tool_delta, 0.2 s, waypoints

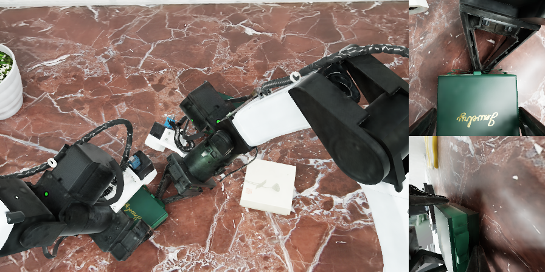R -83 713 334, -73 57 -38, 43 82 38, 0. L -131 693 299, 39 85 36, 69 0 -72, 94. Camera 727, 0 83 55, 100 0 0

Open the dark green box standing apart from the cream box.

R500497502500500499500 L500500500500500500501
